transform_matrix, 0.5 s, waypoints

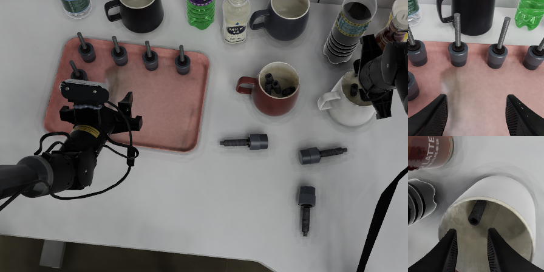R 467 -272 97, 31 2 -95, -90 -31 -30, 25. L 388 186 86, 83 -9 -55, -6 -100 8, 51. Camera 21 -26 950, 34 4 -94, 12 -99 0
right matrix: 0.299 -0.901 0.314 0.467 -0.951 -0.308 0.021 -0.272 0.078 -0.304 -0.949 0.097; gripper: 0.025
left matrix: 0.556 -0.057 0.830 0.388 0.037 -0.995 -0.093 0.186 0.831 0.082 -0.551 0.086; gripper: 0.051

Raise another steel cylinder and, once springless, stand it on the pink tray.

right matrix: 0.308 -0.904 0.295 0.454 -0.949 -0.315 0.023 -0.271 0.072 -0.287 -0.955 0.125; gripper: 0.029
left matrix: 0.645 -0.594 0.480 0.357 -0.388 -0.796 -0.464 0.008 0.658 0.113 -0.744 0.099; gripper: 0.052
